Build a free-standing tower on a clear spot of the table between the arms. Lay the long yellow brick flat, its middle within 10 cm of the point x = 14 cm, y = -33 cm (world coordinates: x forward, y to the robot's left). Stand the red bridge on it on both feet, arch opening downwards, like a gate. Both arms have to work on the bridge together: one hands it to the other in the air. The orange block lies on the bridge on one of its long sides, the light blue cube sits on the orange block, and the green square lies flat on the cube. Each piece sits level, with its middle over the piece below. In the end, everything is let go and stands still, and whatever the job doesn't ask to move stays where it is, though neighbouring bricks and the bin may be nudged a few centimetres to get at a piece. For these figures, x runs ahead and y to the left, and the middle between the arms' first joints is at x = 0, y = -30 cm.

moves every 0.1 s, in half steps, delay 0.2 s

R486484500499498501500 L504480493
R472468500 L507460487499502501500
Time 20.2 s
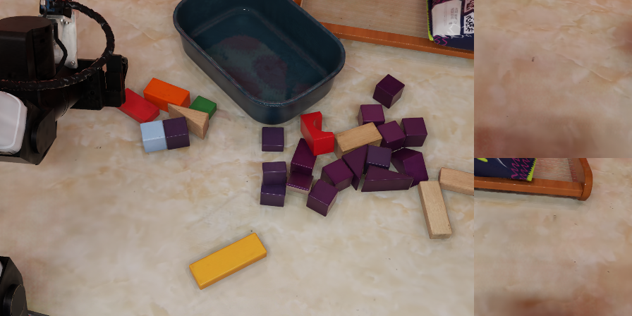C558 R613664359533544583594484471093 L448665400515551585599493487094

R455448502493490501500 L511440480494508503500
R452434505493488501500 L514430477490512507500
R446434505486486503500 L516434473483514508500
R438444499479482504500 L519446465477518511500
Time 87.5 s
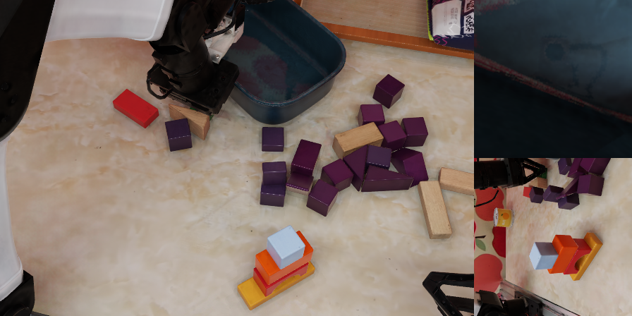C558 R545637305442546568549586484044 L488673387511597523587501451029

L513360468509524494490
L529370432507528493490
L538410404503528497490
L543440399500528497490
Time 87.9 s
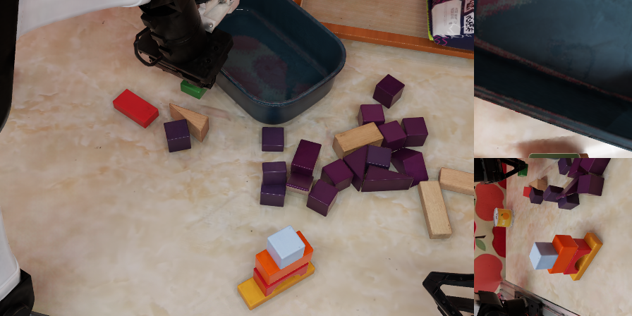C558 R545637305442546568549586484044 L488657386514595526585502447029

L539458408500522497490
L532466413500518497490
L532466413501516496490
L533466414503516494490
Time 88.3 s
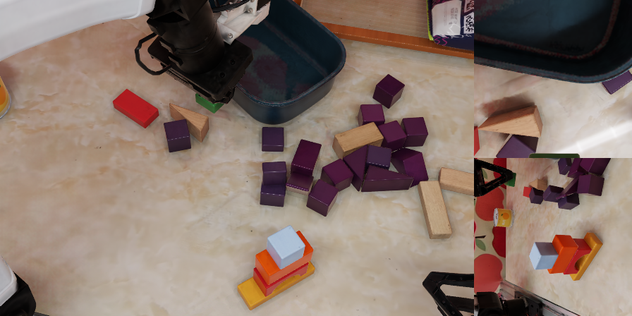C558 R545637305442546568549586484044 L495650371517596522576502435029

L533466414503516494490
L533466417504514496490
L532468418504514496490
L529468418504514496490
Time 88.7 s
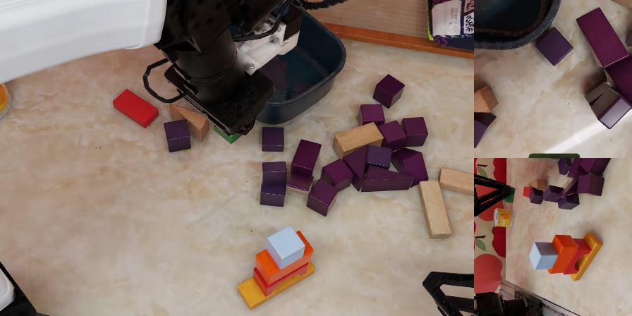C558 R545637305442546568549586484044 L501647358520596519569501428029

L528468420504512496490
L526468421504512496490
L529470421504512496490
L530470425504510493490
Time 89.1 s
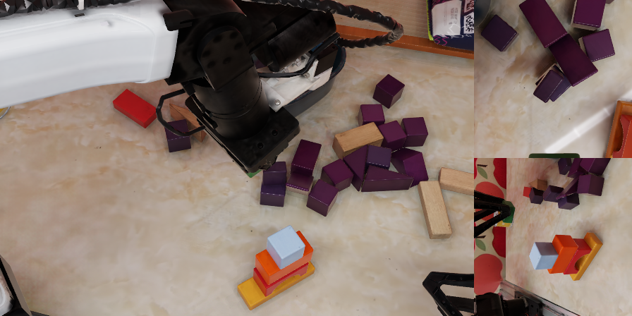C558 R545637305442546568549586484044 L507644344520596517561501421029

L530470434506510492490
L526468455506506489490
L523478466506504489490
L519486473506504489490
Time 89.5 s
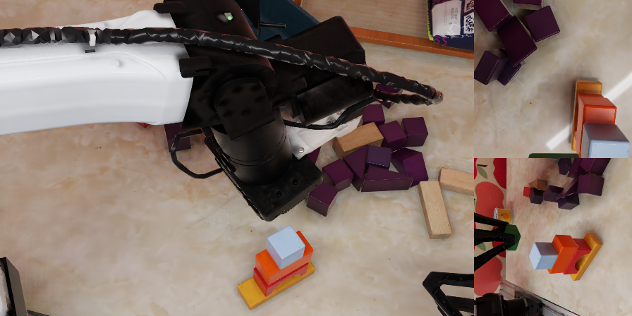C558 R545637305442546568549586484044 L511644332520597515555502416029

L519492476506504489490
L519496476504504490490
L514498480504504490490
L511496486506502492490
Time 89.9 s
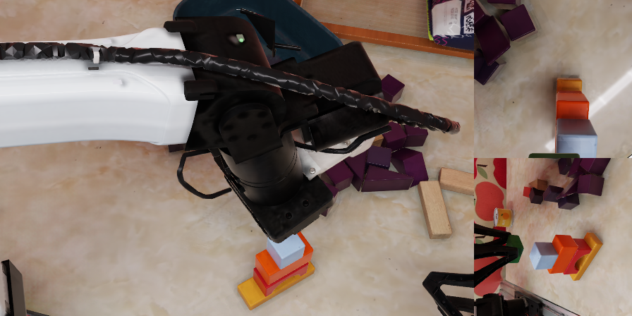C558 R545637305442546568549586484044 L513644328521597515553501415029

L510502490506502492490
L509504494504502493490
L509508494503502492490
L509506494503502492490
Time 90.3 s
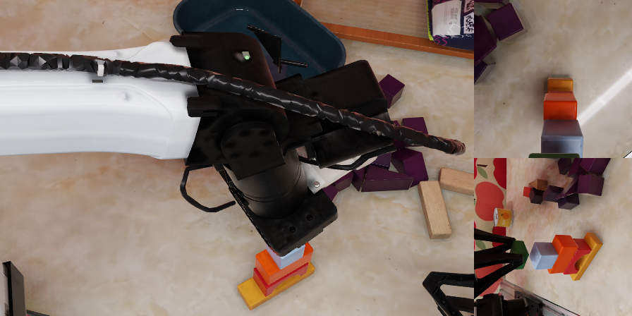C558 R545637305442546568549586484044 L514646326522596515552502415029

L509502494503502492490
L510496496503502492490
L510492496503502492490
L507492496504502493490
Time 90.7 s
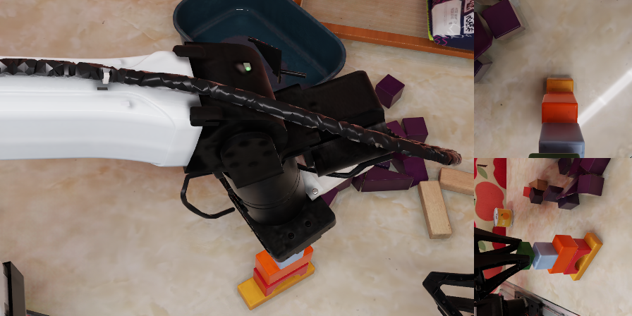C558 R545637305442546568549586484044 L514648326522596515552502415029

L507492496504502493490
L507492496504502493490
L504492499503502494490
L503490500503500494490
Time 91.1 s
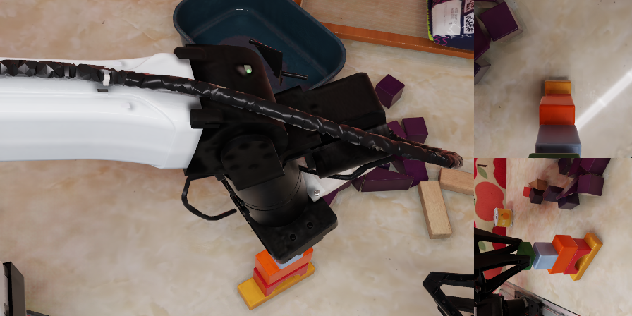C558 R545637305442546568549586484044 L514648325523596516551502414029

L501490501
L500494500
hold
hold
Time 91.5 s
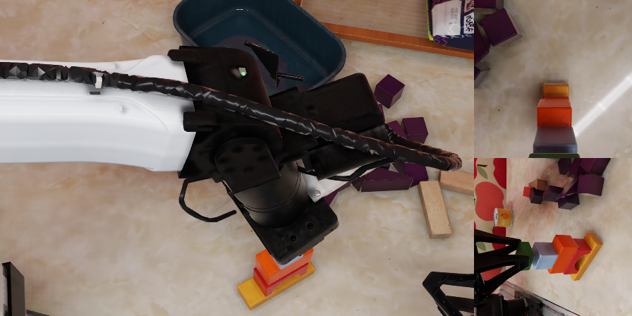C558 R545637305442546568549586484044 L515646325525595517551501414029

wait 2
L501508499
L503516500
L503516500
L503510500
L504506501
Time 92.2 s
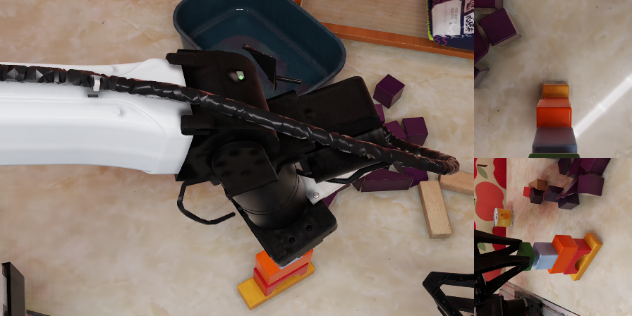C558 R545637305442546568549586484044 L515648325525595517551502414029

L504504501
L503504500
L501504501
L500506500
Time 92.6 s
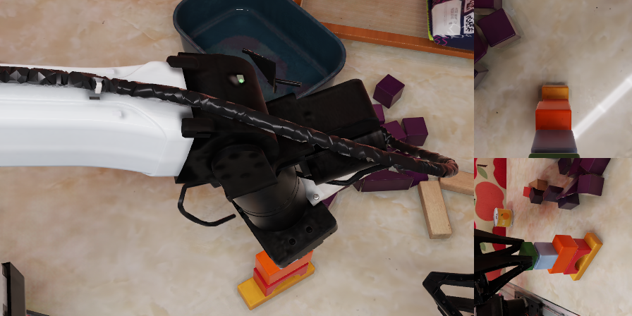C558 R545637305442546568549586484044 L515648325526595517551501414030

L500504500
L500504500499502501520
L500504500499502501520
L500504500499502501515
L500504500
hold
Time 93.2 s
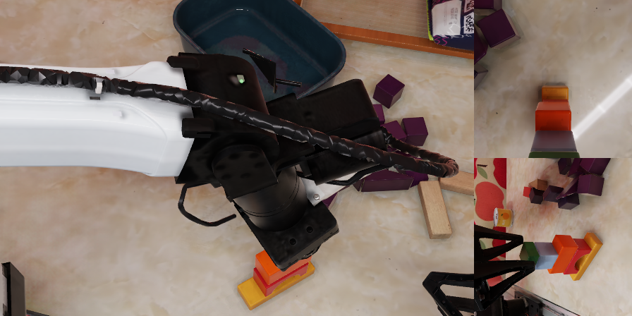C558 R545637305442546568549586484044 L515648325525595517551501414048

hold
L497480497
L494460494
L466436505
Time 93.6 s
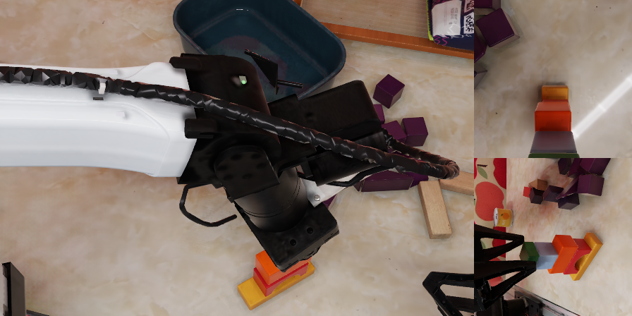C558 R545637305442546568549586484044 L515648325525595517551502414048

L442418515
L426434522
L429450522
L443474517
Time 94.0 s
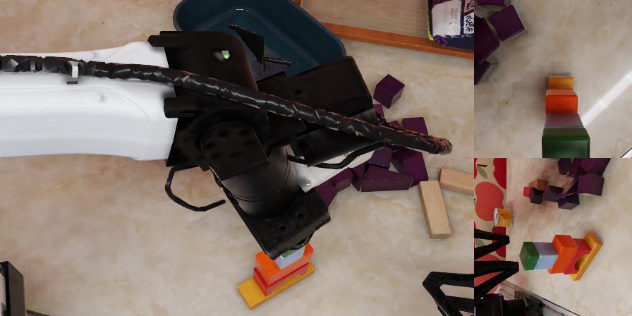C558 R545637305442546568549586484044 L509641327525595516551501414048

L453492510
L460498505
L467494504
L472490503
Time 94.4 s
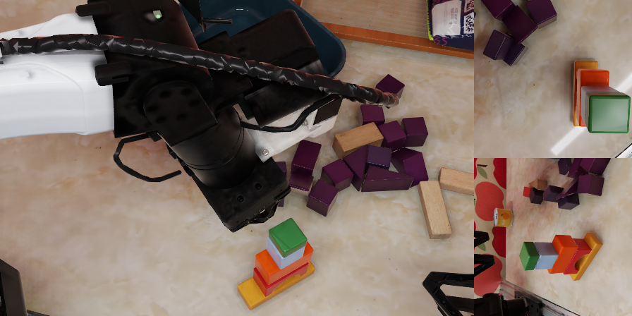C558 R545637305442546568549586484044 L502638330525595517551502414048

L473490504
L473492504
L473492504
L477492503
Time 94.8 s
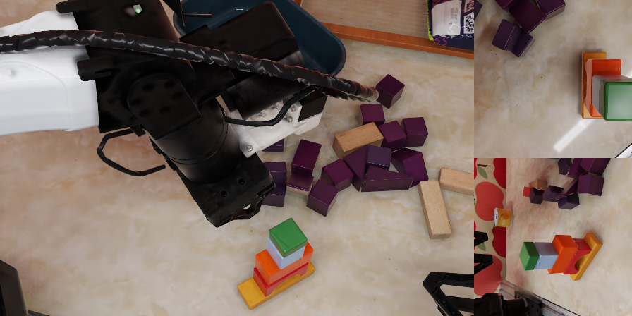C558 R545637305442546568549586484044 L499638332525595517551502414048

L484492498
L489492497
L490494496
L490492496
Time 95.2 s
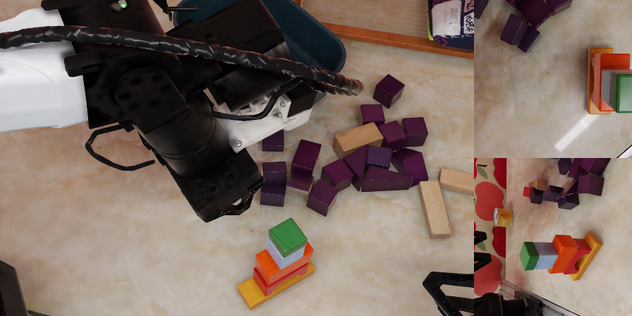C558 R545637305442546568549586484044 L498638332525596516550502414048

L492492497
L493492499
L496496499
hold
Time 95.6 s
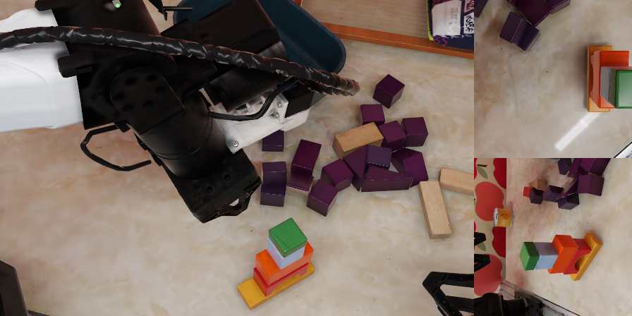C558 R545637305442546568549586484044 L497637332525595516550501414048

hold
hold
hold
hold
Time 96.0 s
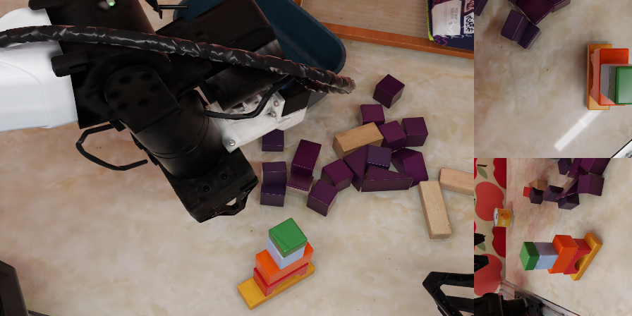C558 R545637305442546568549586484044 L497637332525595516551501414048

hold
hold
hold
hold
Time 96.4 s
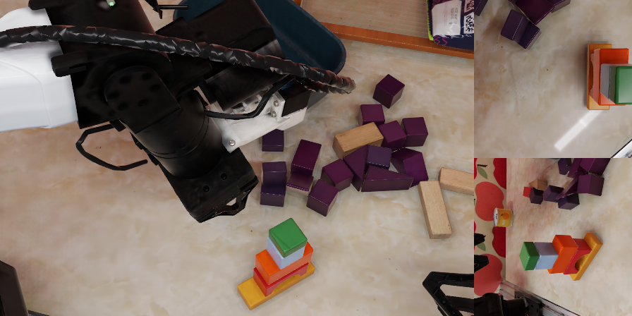C558 R545637305442546568549586484044 L497637332525595516551501414048

hold
hold
hold
hold
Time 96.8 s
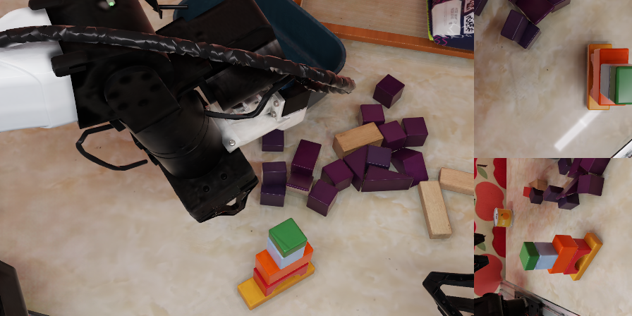C558 R545637305442546568549586484044 L497637332525595516551501414048

hold
hold
hold
hold
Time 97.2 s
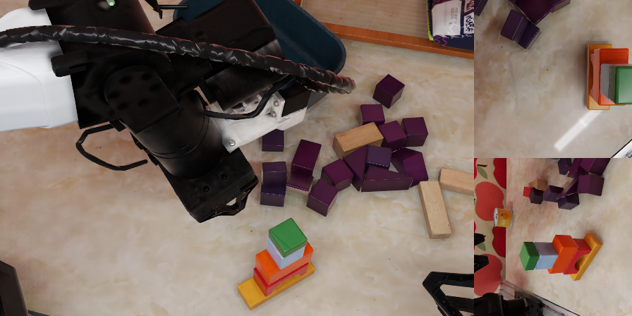C558 R545637305442546568549586484044 L497637332525595516551501414048

done
